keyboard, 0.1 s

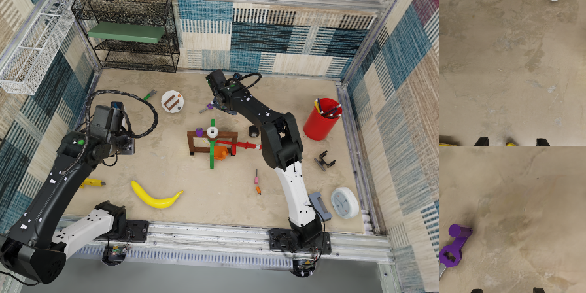R 50 863 684, 9 83 55, 92 13 -36, 33. L -281 731 432, 0 81 58, 100 2 -2, 33. Camera 946, 2 87 49, 100 -2 0

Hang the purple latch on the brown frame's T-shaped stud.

R> a4 f2 w2 q1 l1
